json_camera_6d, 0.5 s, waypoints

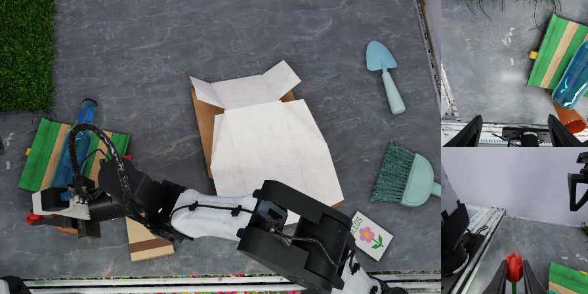R -303 118 717, -98 21 4, -19 -94 28, 21. L -418 5 728, -5 36 93, 99 -7 9, 76. Camera 850, 5 -36 -93
{"right": {"position": [-0.303, 0.118, 0.717], "rotation": [-0.101, -0.264, -0.959, -0.193, -0.941, 0.279], "gripper": 0.021}, "left": {"position": [-0.418, 0.005, 0.728], "rotation": [-0.100, -0.932, 0.349, 0.993, -0.074, 0.086], "gripper": 0.076}}

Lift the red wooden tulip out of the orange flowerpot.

{"right": {"position": [-0.296, 0.082, 0.620], "rotation": [-0.122, -0.282, -0.952, -0.168, -0.939, 0.300], "gripper": 0.015}, "left": {"position": [-0.419, 0.005, 0.728], "rotation": [-0.101, -0.932, 0.348, 0.993, -0.075, 0.087], "gripper": 0.076}}
